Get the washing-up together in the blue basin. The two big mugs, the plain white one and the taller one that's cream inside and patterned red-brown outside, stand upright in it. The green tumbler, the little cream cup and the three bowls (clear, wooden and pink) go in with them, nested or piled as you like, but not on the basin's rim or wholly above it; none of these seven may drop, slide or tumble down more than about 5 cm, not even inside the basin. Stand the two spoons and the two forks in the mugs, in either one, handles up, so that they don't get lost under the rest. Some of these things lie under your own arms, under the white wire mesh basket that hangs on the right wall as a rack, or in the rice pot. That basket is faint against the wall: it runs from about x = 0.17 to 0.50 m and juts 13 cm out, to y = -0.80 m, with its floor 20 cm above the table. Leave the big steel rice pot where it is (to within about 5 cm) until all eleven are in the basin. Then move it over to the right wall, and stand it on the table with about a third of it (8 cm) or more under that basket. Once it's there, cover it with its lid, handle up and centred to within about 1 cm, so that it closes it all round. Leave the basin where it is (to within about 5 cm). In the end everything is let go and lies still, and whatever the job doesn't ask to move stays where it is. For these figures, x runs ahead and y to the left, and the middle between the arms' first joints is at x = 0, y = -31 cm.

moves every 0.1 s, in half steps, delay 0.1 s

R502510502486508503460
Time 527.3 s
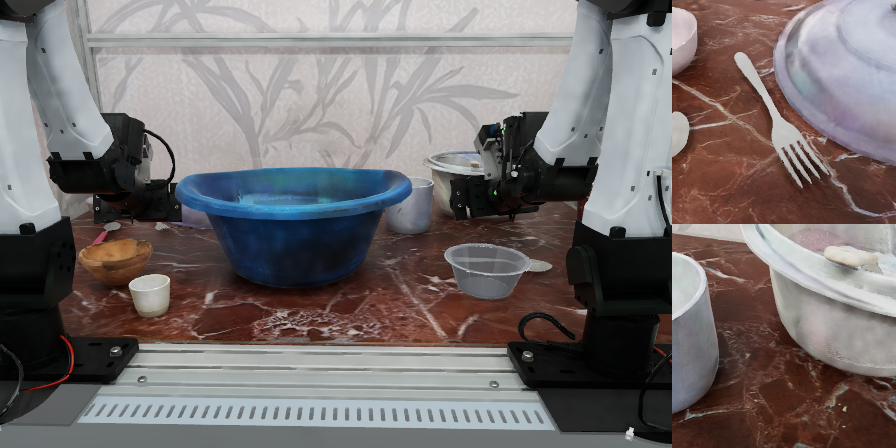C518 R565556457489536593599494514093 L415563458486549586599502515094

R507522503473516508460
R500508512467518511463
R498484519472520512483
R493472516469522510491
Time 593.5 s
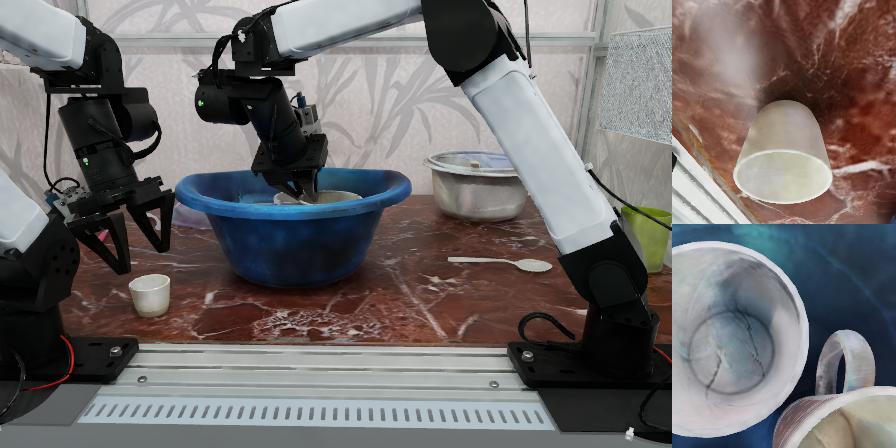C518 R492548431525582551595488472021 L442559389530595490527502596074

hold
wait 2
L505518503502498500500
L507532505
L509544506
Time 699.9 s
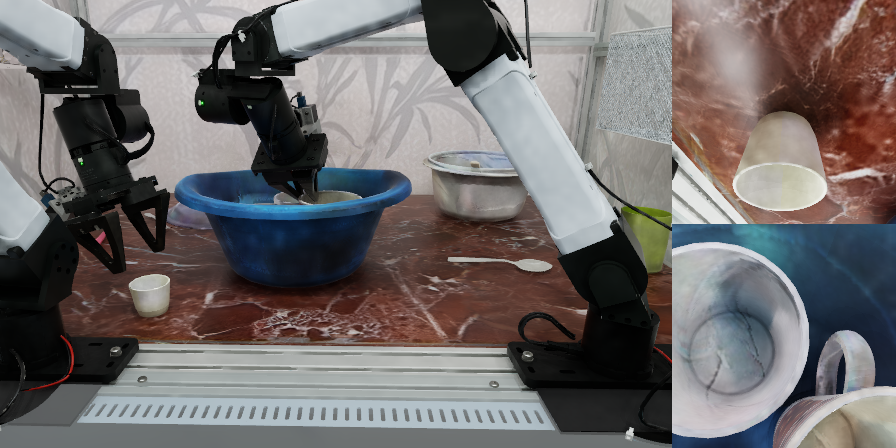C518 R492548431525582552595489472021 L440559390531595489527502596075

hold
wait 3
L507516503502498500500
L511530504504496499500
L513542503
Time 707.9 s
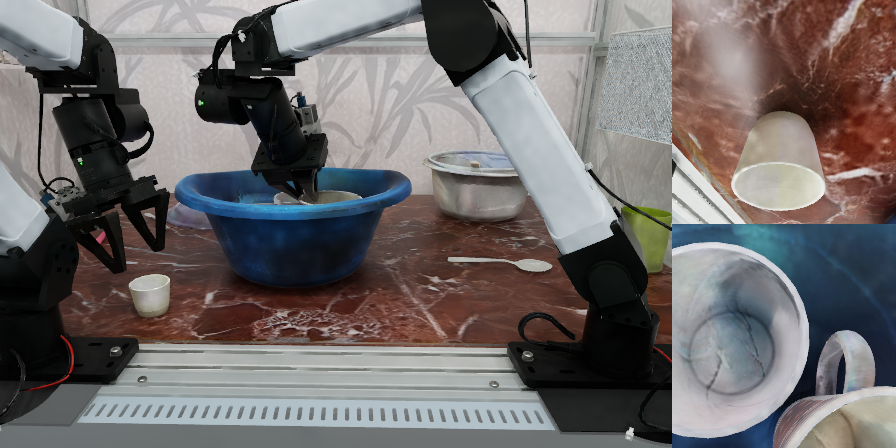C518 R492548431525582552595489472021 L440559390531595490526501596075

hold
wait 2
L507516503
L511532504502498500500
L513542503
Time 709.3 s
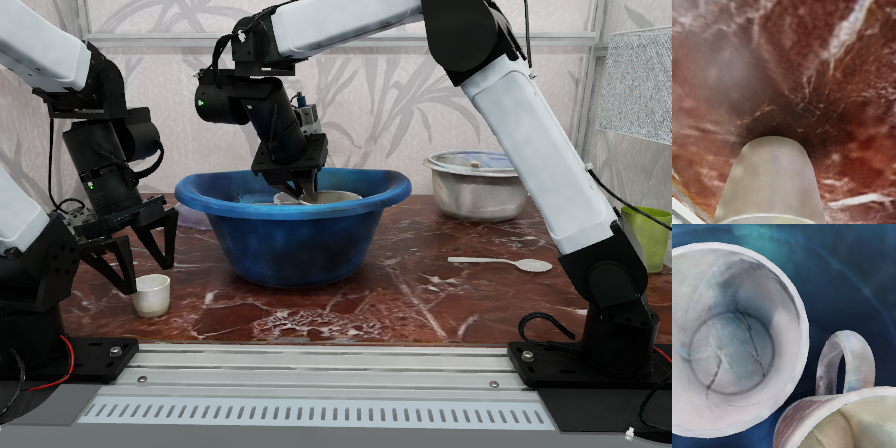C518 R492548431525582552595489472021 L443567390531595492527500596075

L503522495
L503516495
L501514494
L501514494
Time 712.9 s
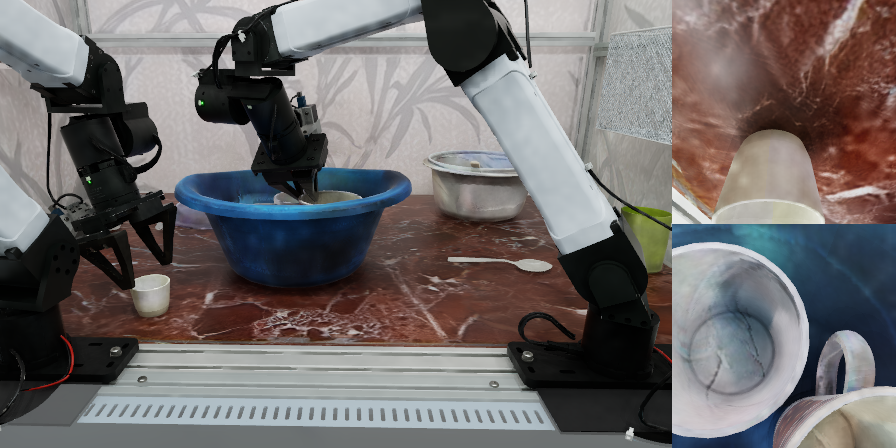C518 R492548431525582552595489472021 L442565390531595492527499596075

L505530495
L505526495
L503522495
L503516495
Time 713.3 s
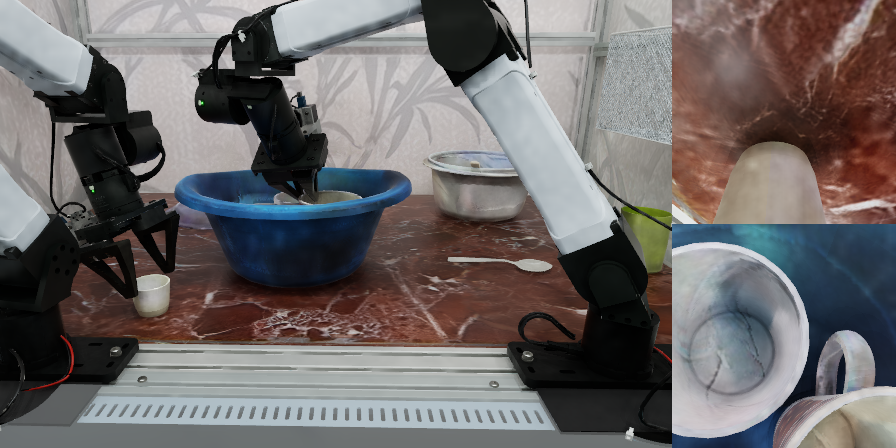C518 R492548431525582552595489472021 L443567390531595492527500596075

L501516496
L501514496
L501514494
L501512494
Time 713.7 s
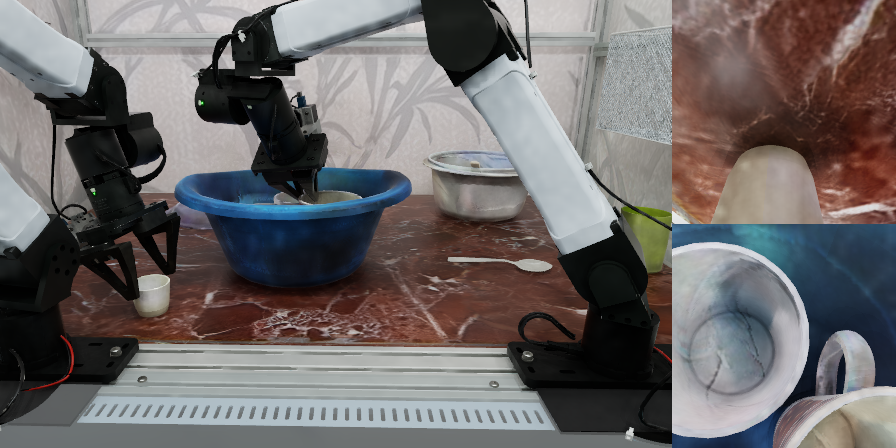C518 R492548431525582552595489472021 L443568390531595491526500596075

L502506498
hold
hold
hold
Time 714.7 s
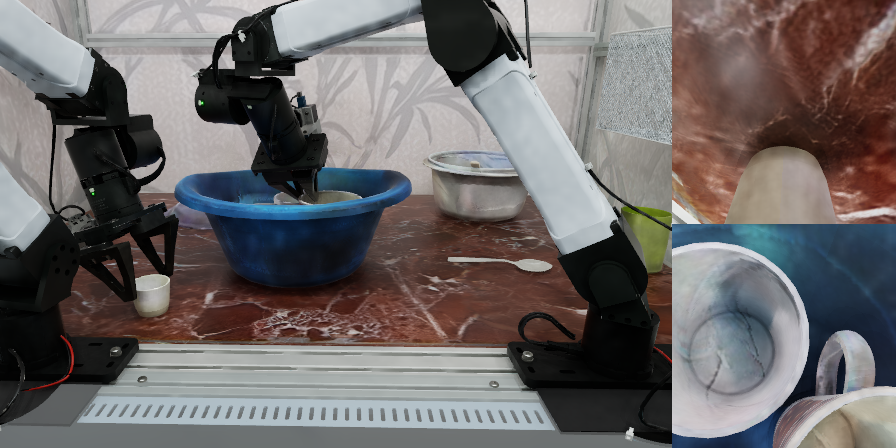C518 R492548431525582552595489472021 L442565390531595490525502597075

L486448503
L490470492
L495486487
L496488493
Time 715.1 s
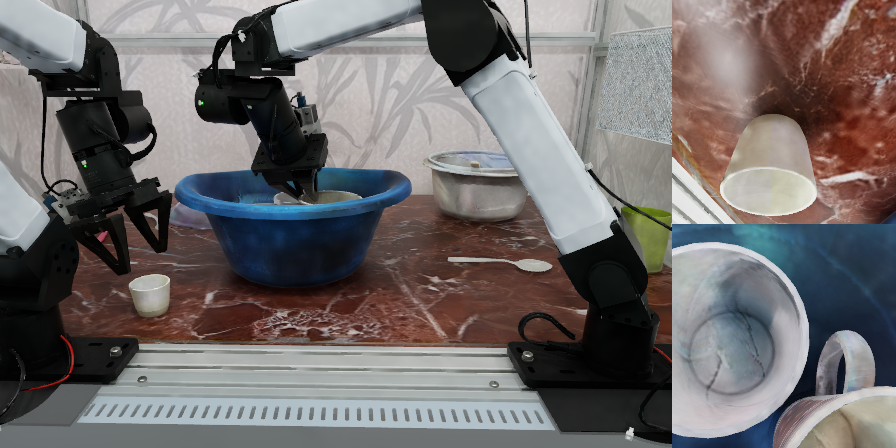C518 R492548431525582552595489472021 L441560391531595490525502597075

L496488499
L498488500
L498490502
L498492502
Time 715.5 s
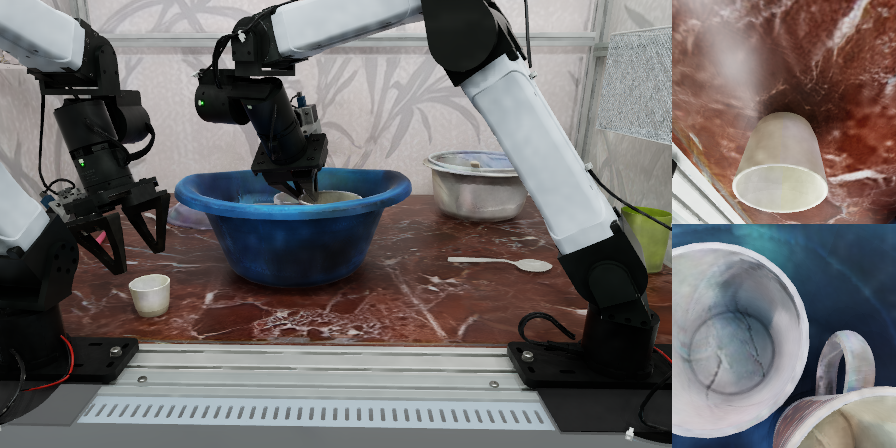C518 R492548431525582552595489472021 L440559390531595490526502597075

hold
hold
hold
hold
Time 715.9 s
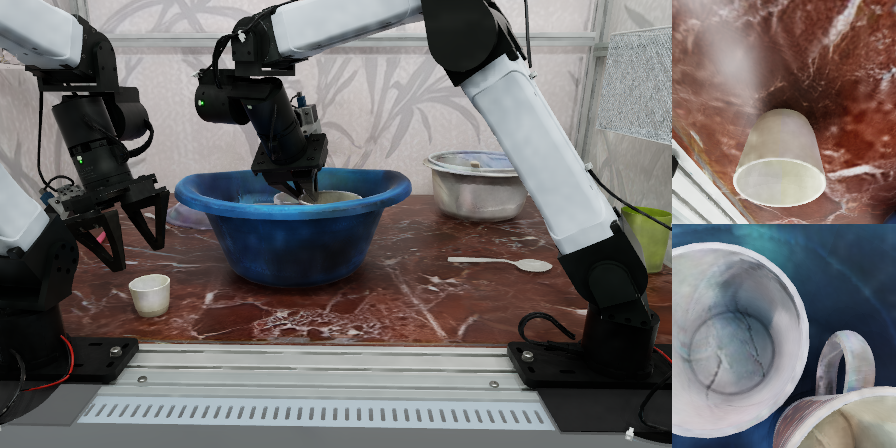C518 R492548431525582552595489472021 L440558390531595490527502596075

L507518505
L511532506504498499500
L513542505
L513542502
L511536502
L509532502
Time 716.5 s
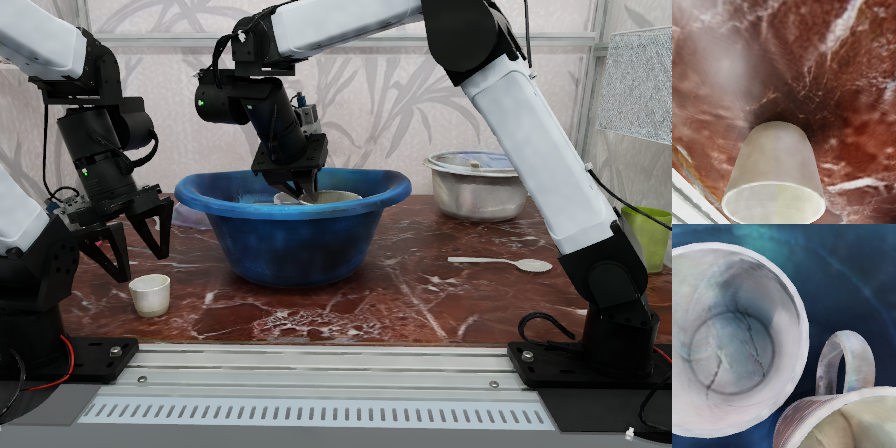C518 R492548431525582552595489472021 L442563391531595492527500596075

L507532496
L507532494
L507532494496498501500
L507530494
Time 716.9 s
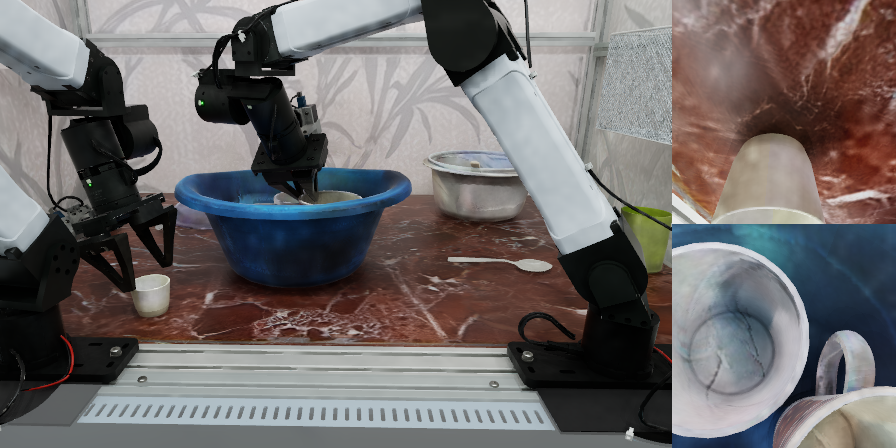C518 R492548431525582552595489472021 L442566390531595492527499596075

L507526494
L505522495
L503518495
L501514496
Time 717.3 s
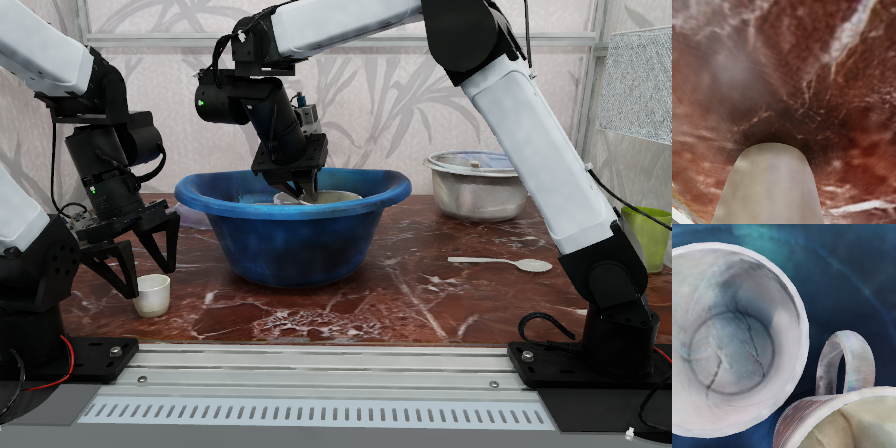C518 R492548431525582552595489472021 L443567391531595492527499596075

L501514494
L500514492
L501512494
L501506496
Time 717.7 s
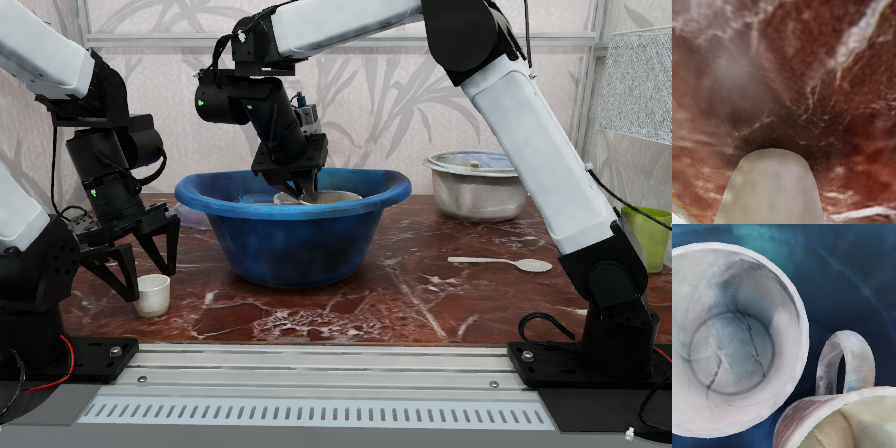C518 R492548431525582552595489472021 L443569390531595491526501596075

hold
hold
hold
hold
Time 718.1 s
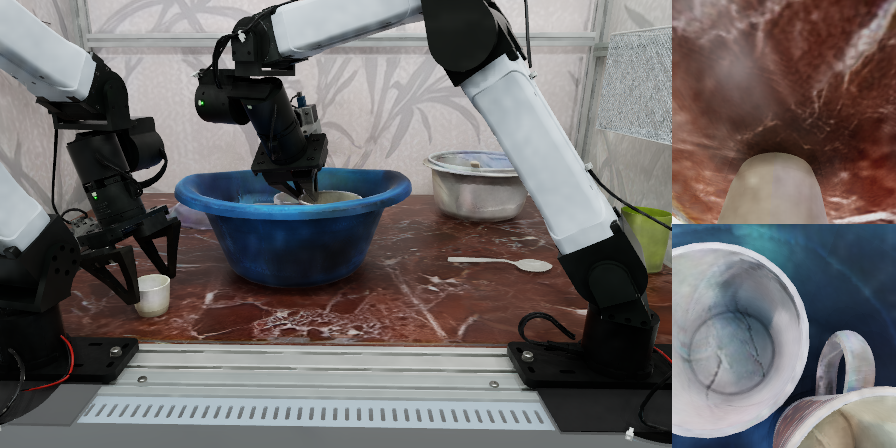C518 R492548431525582552595489472021 L443569390531595491526501597075

L491478498498502500500
L485454495496504501500
L482436502498504500500
L482424510502502500500
L486446501
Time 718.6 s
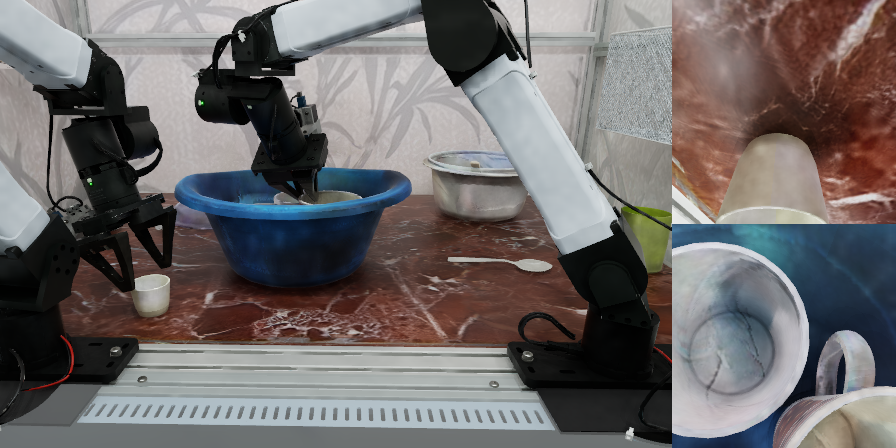C518 R492548431525582552595489472021 L441562391531595491525501597075

L490470492
L493486487
L494490493
L496490499
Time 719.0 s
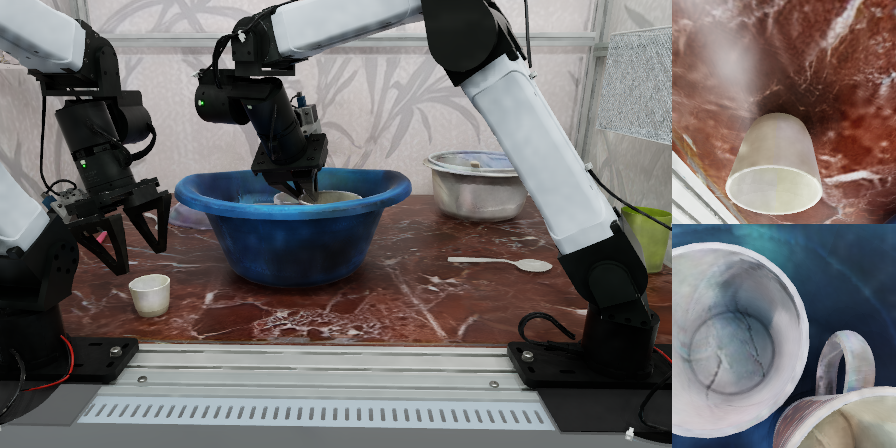C518 R492548431525582552595489472021 L441560390531595490525502597075

L498490500
L498490502
L499492504
L500494502
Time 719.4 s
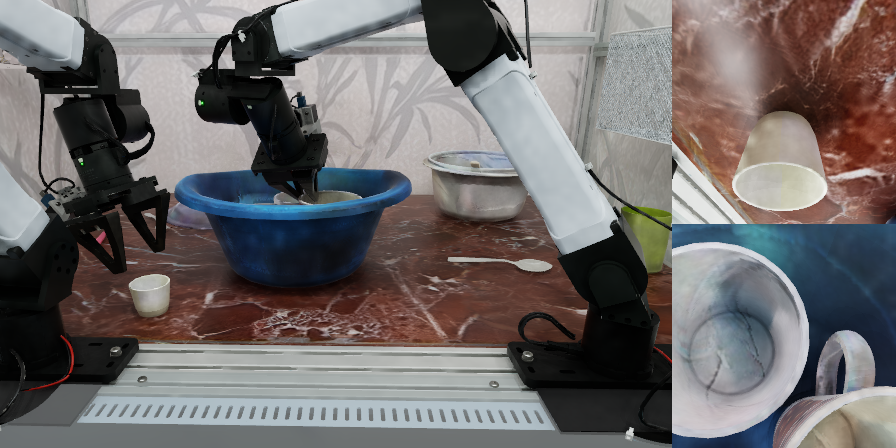C518 R492548431525582552595489472021 L440559390531595490526502596075

hold
hold
hold
hold
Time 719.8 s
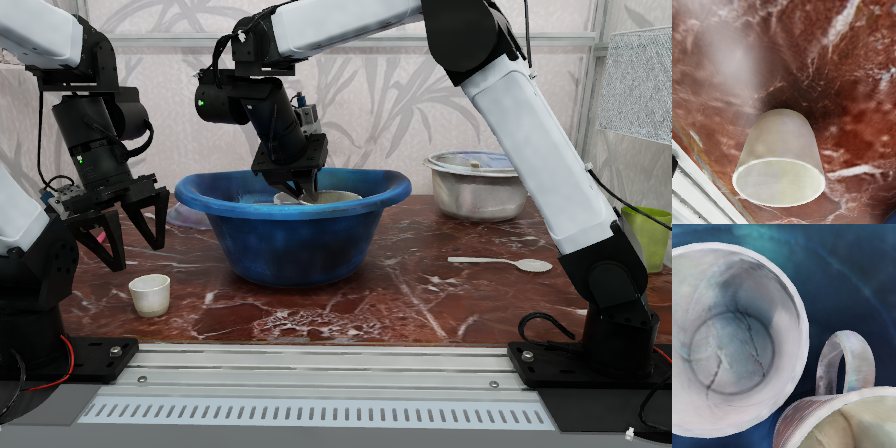C518 R492548431525582552595489472021 L440558390531595490527501596075

L507518503502498500500
L511532504
L513542505
L511542504502496500500
L509538502
L506534501
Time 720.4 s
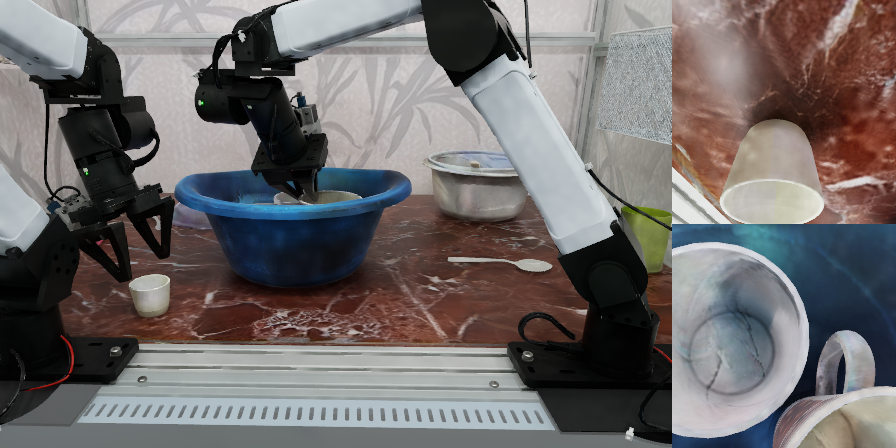C518 R492548431525582552595489472021 L442563391531595491527500596075

L506532499
L505530497498496500500
L507528496
L507530494
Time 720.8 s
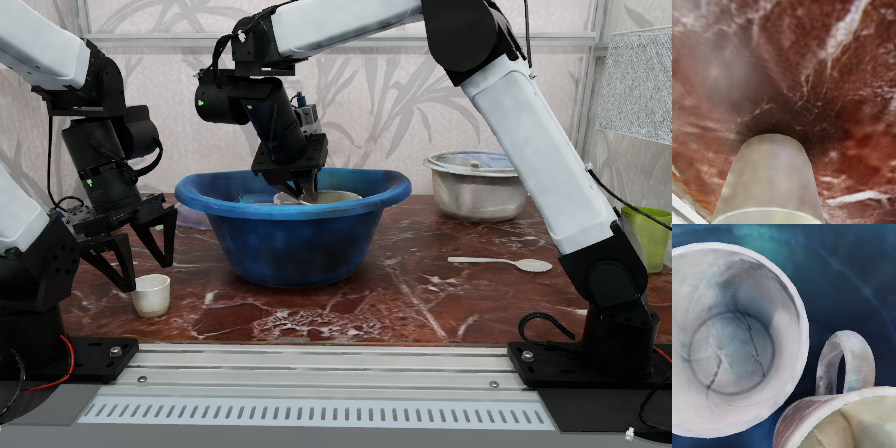C518 R492548431525582552595489472021 L442566391531595492527499596075

L505528493496498501500
L503522495
L501516496
L501514496
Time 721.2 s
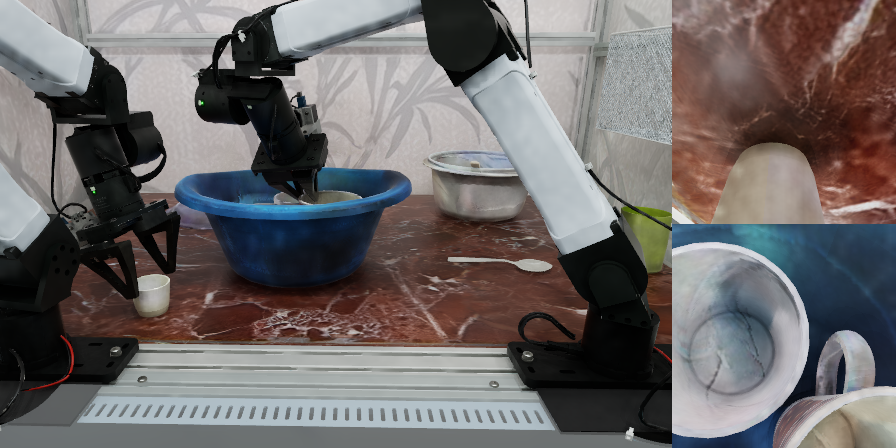C518 R492548431525582552595489472021 L443567390531595492527500596075

L501514494
L499514494
L499512494
L500508498
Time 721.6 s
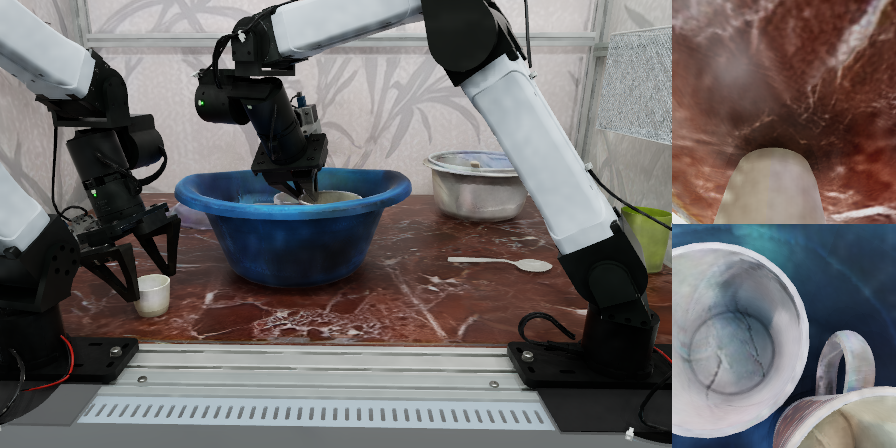C518 R492548431525582552595489472021 L443569390531595491527501596075

hold
hold
hold
hold
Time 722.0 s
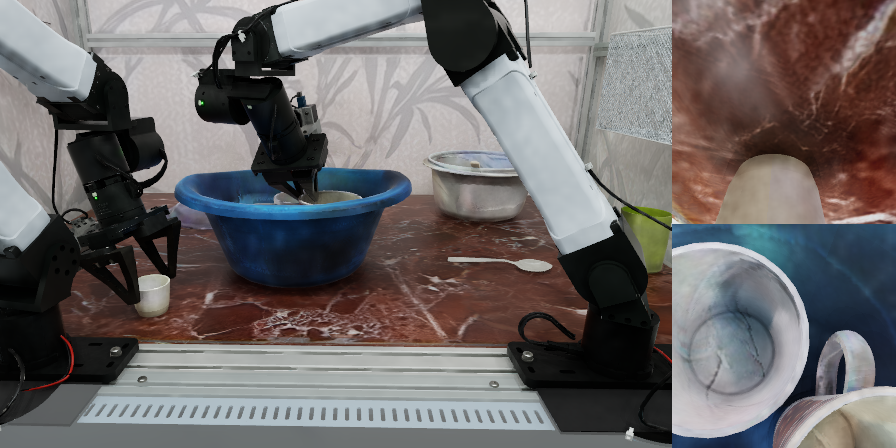C518 R492548431525582552595489472021 L443569390531595491526501597075

hold
L493476495498502500500
L484454493496504501500
L482434500498502500500
L480424510504502499500
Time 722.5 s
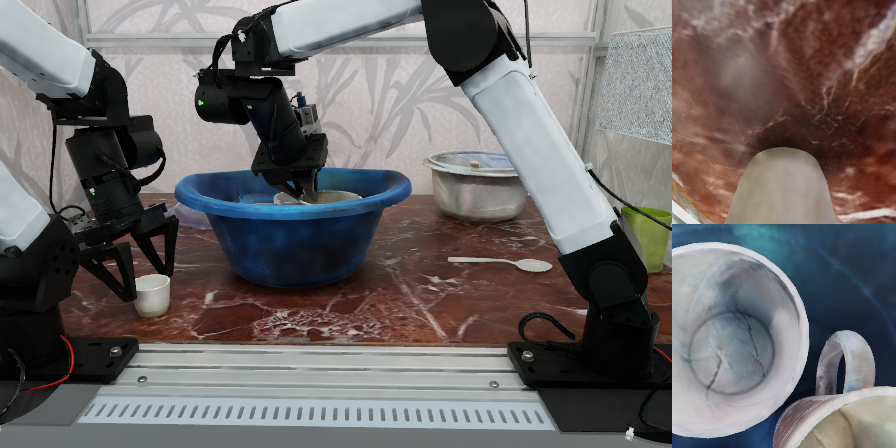C518 R492548431525582552595489472021 L442565390531595490525502597075

L486446503
L491468494
L496486489
L497488495
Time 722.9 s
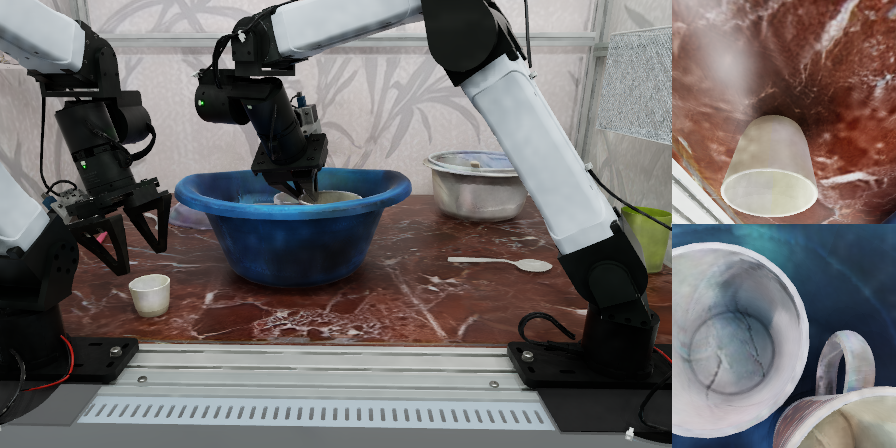C518 R492548431525582552595489472021 L440560391531595490525502597075

L498488498
L498488500
L498488502
L499490504
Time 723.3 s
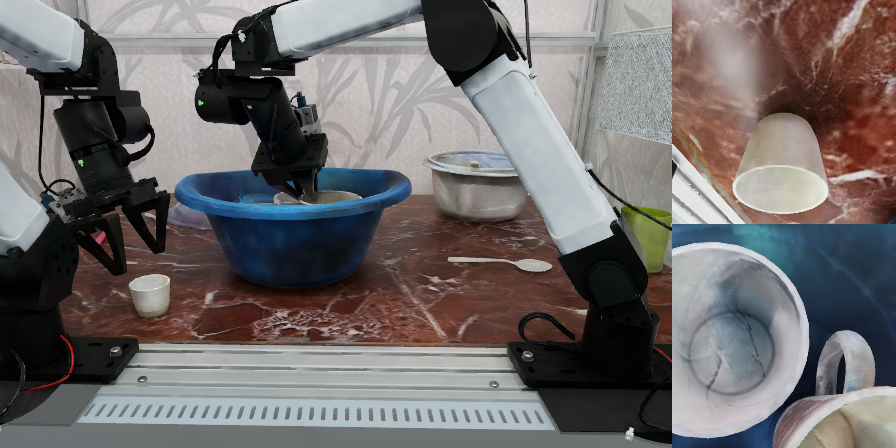C518 R492548431525582552595489472021 L440559390531595490526502596075

L498496502
hold
hold
hold
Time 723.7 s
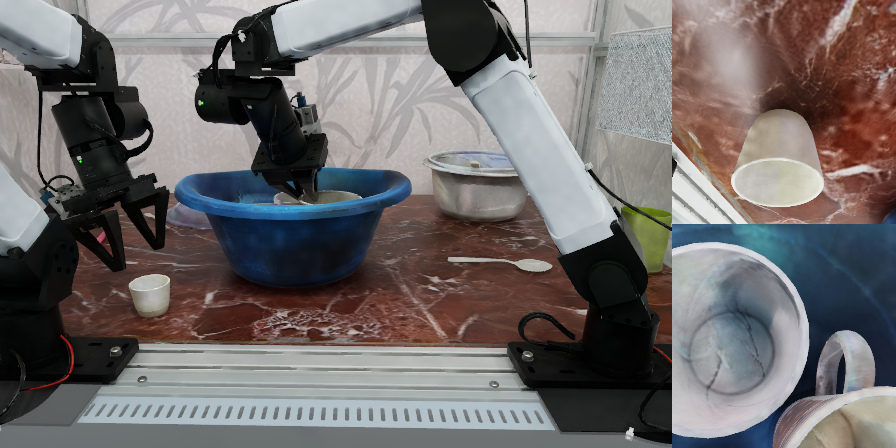C518 R492548431525582552595489472021 L440558390531595490527501596075

hold
L507518503
L511532504502498500500
L513542503
L513542502
L511536504
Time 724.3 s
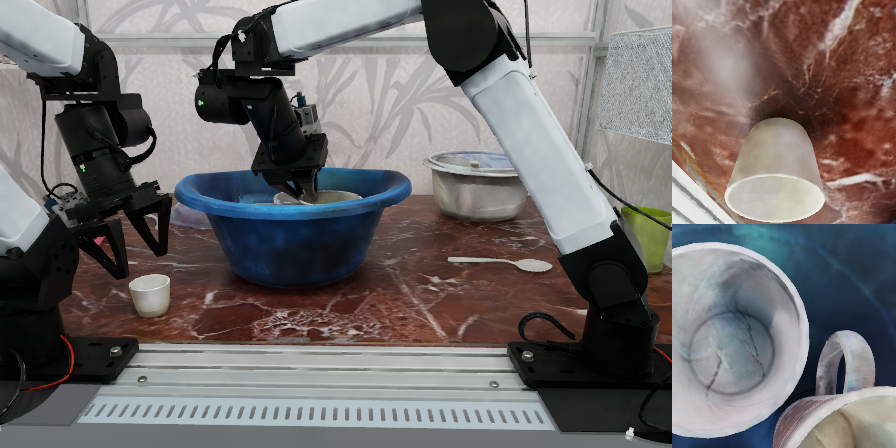C518 R492548431525582552595489472021 L441562390531595491527500596075

L511532502
L508530498
L507530496
L507528496496496501500
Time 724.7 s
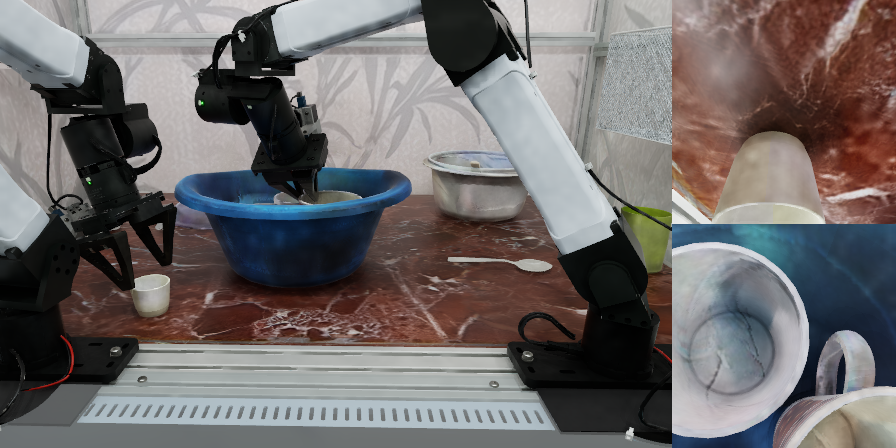C518 R492548431525582552595489472021 L442565391531595492527499596075

L507530494
L505526495
L505520495
L503516495
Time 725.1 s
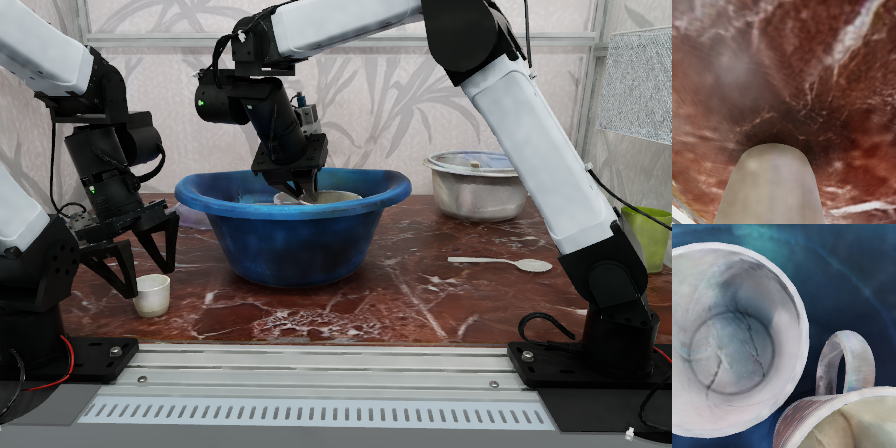C518 R492548431525582552595489472021 L443567390531595492527500596075

L503514495
L501514494
L501514494
L501510494
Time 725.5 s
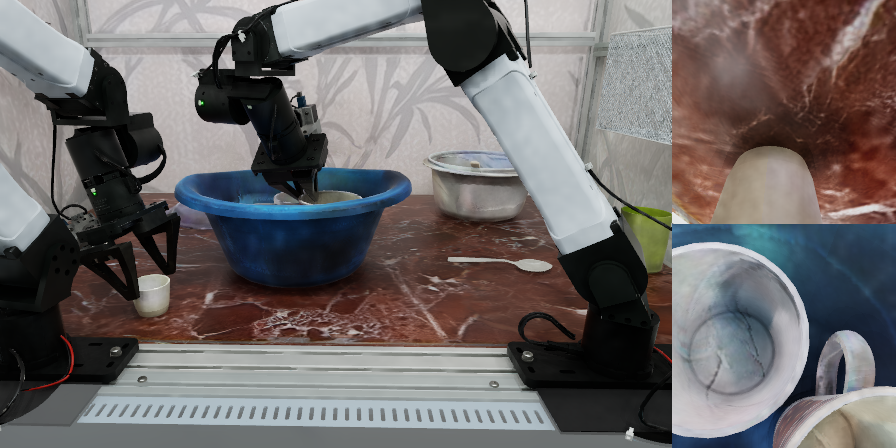C518 R492548431525582552595489472021 L443568390531595491526500597075

L502506498
hold
hold
hold
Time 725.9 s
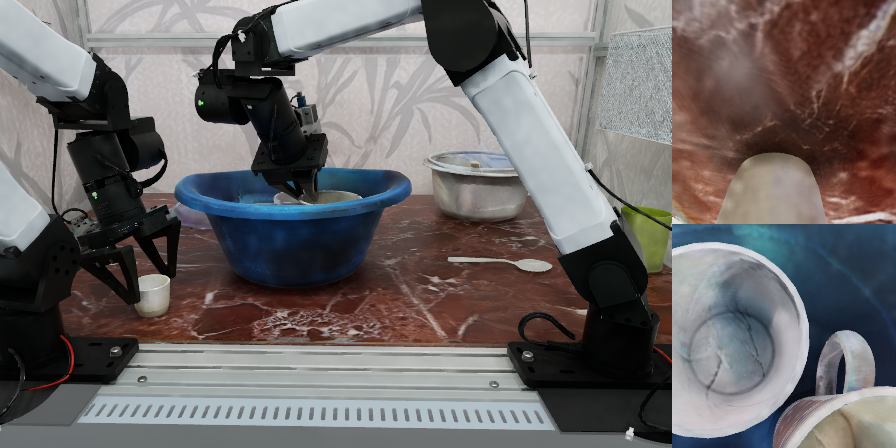C518 R492548431525582552595489472021 L443569390531595491525501597075

hold
L491476496498504500500
L484454493496504501500
L482434500
L482424510504502499500
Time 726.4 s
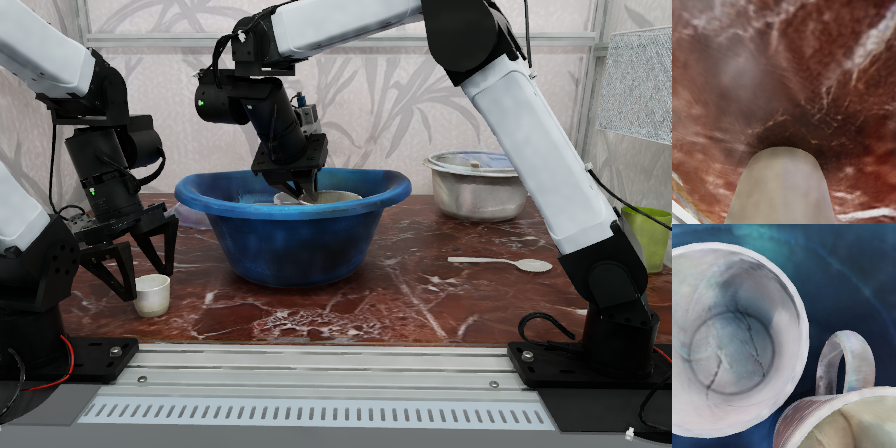C518 R492548431525582552595489472021 L442565390531595490525502597075

L486446503
L491470494
L494486489
L495488495
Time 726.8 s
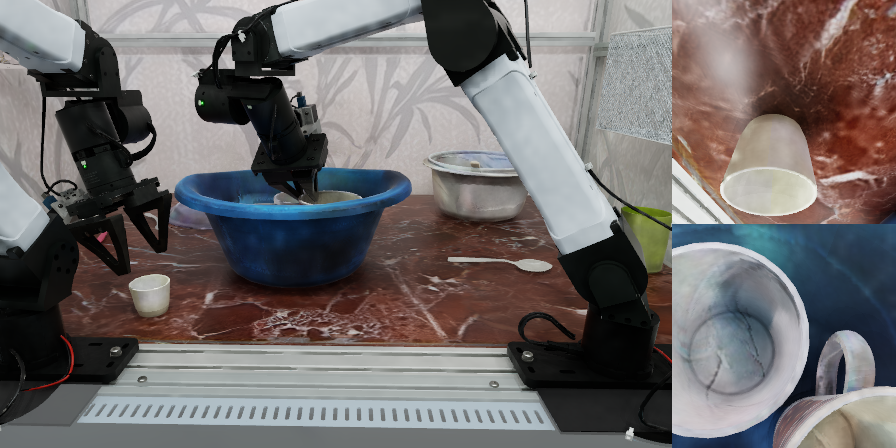C518 R492548431525582552595489472021 L441560391531595490525502597075

L496488499
L498488500
L498488502
L499490504
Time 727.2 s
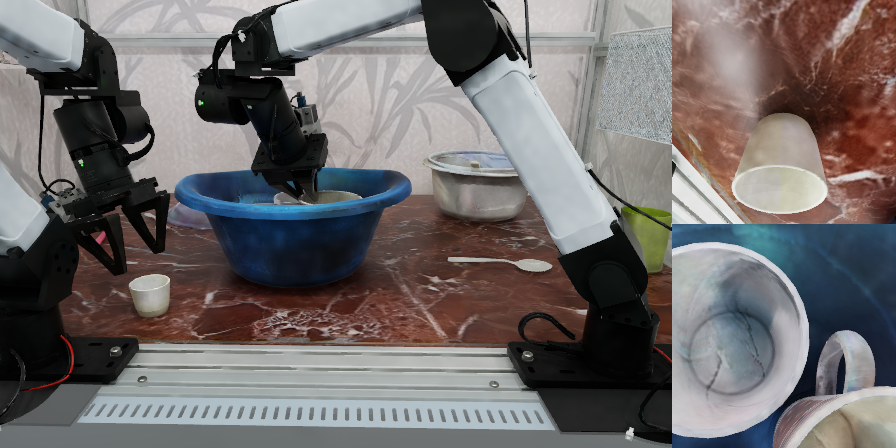C518 R492548431525582552595489472021 L440559390531595490526502597075

L498496502
hold
hold
hold
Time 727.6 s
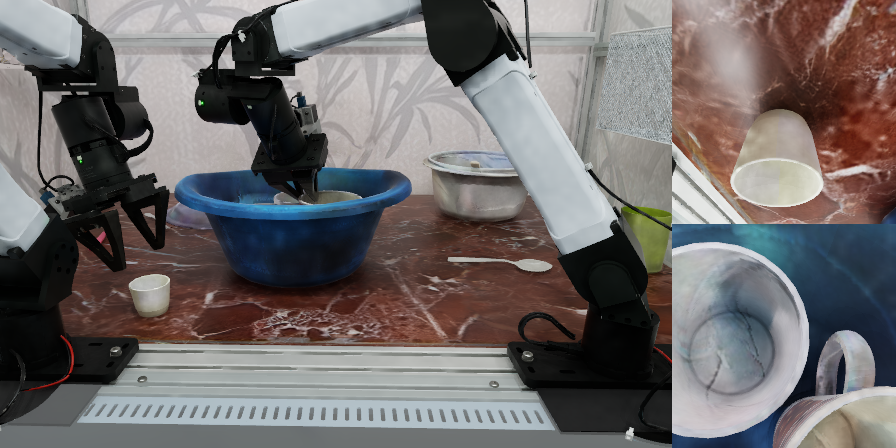C518 R492548431525582552595489472021 L440558391531595491527501596075

L506518501
L511532502
L513542503502498500500
L513540503
L511536504
L511532502
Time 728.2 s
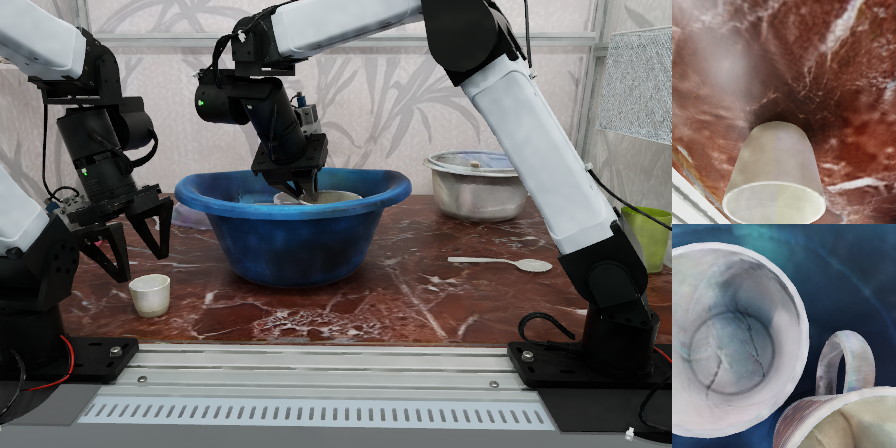C518 R492548431525582552595489472021 L441563391531595492527500596075

L507532496
L507532494
L507530496496496501500
L507530494
